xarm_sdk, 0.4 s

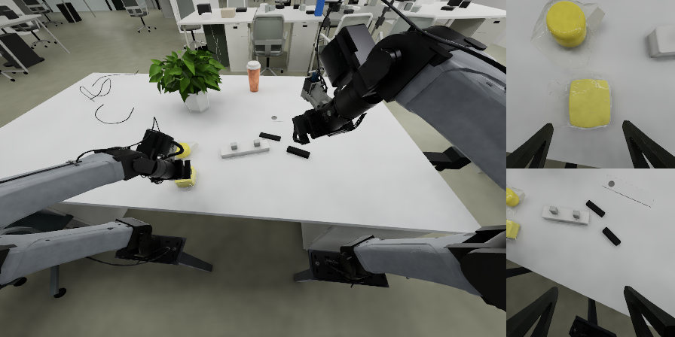R 280 -174 283, 44 19 -88, 41 -91 0, 91. L 257 286 85, 48 10 -87, 19 -98 -1, 92. Camera -69 -55 577, 60 8 -80, 9 -100 -3
right.set_servo_cartesian([279.7, -174.0, 283.1, 179.7, -28.6, 24.6])
right.set_gripper_position(837)
left.set_servo_cartesian([256.5, 285.9, 85.5, -179.4, -29.6, 10.8])
left.set_gripper_position(846)

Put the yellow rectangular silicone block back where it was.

right.set_servo_cartesian([279.6, -173.8, 283.0, 179.7, -28.6, 24.5])
right.set_gripper_position(848)
left.set_servo_cartesian([269.9, 288.5, 49.2, -179.8, -29.0, 11.9])
